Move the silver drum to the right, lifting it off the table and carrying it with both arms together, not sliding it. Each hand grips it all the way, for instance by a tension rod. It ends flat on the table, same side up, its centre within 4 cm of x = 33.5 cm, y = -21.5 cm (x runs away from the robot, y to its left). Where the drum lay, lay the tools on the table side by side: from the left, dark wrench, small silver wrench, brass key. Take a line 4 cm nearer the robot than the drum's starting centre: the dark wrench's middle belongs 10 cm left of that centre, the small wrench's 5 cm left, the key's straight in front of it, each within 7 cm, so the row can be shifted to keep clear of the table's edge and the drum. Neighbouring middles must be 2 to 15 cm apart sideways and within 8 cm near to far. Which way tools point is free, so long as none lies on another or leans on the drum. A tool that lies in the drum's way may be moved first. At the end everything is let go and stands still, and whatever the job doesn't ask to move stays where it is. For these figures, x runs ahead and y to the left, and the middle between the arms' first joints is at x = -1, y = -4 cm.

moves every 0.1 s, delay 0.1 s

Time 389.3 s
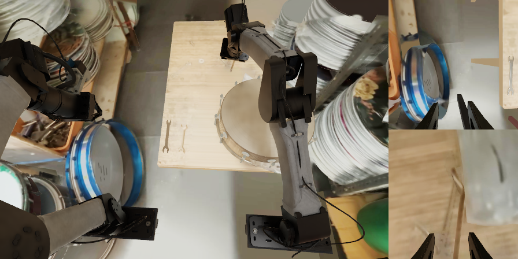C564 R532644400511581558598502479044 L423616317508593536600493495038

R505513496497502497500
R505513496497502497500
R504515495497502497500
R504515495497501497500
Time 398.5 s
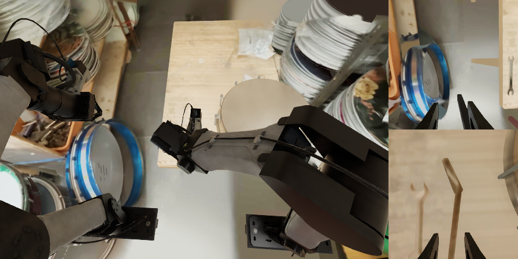C564 R493649307506584555600500490034 L423616317508593536600493495038

R500429501505499506500
R502421504506499508500
R515422503506499507500
R524426503506499506500
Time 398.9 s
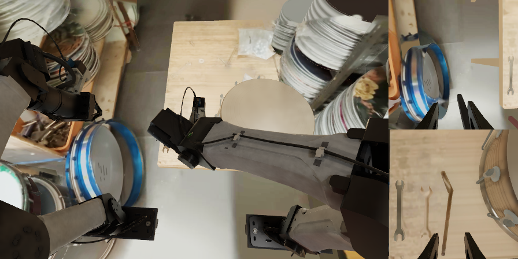C564 R496631305505584554600500490034 L423616317508593536600493495038

R519448504505498505500
R507467504505497504500
R500483501503497502500
R500487500503497501500
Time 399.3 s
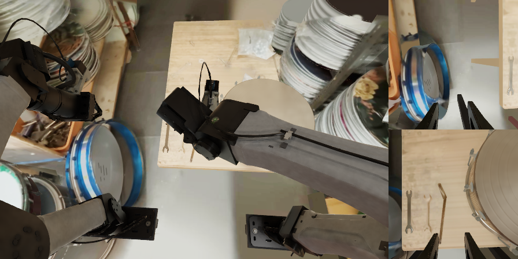C564 R501619306503583556599504489034 L423616317508593536600493495038

R500487501503498502500
R500487501503498502500
R500486501503498502500
R500486501503498502500
R500486501503498502500
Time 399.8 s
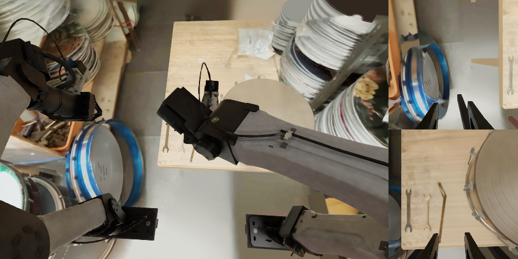C564 R501619306503583555599503490034 L423616317508593536600493495038

R500486501504498501500
R501486502504498501500
R501486502504498501500
R501486501504498501500
R501486501504498502500
R501486502504498502500
R501486501504498502500
R501486501504499502500
R501486501504499502500
R501486502504499502500
R501486501504499502500
R501486501504499502500
R501486502504499502500
R501486502504499502500
R501486501504499502500
R501486501504499502500
R501486502504499502500
R501486502504499502500
R501486502504499502500
R501486501504499502500
R501486501504499502500
R501487502503499502500
R501487502503499501500
